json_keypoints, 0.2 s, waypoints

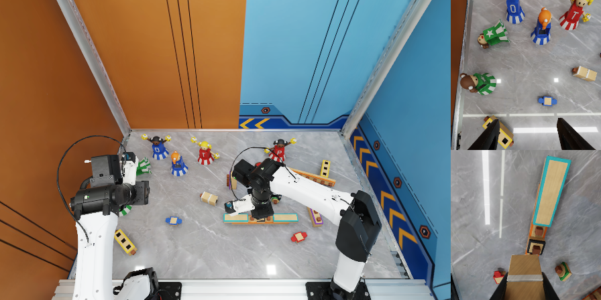R 230 -53 118, -1 -2 -100, 99 16 -1, 31. L 246 337 246, 57 0 -82, 0 -100 0, 61. Camera -122 63 883, 64 0 -77, 0 -100 0
{"right": {"points": [230.9, -50.3, 238.5, 204.8, -56.6, 118.8, 255.1, -48.6, 118.2]}, "left": {"points": [177.7, 337.5, 344.1, 246.3, 296.8, 245.7, 246.4, 378.0, 245.6]}}

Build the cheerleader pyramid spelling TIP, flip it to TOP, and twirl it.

{"right": {"points": [252.5, -70.8, 226.9, 246.1, -67.1, 106.7, 266.1, -67.1, 107.3]}, "left": {"points": [176.1, 338.2, 343.4, 245.2, 296.0, 245.8, 245.6, 377.8, 245.1]}}
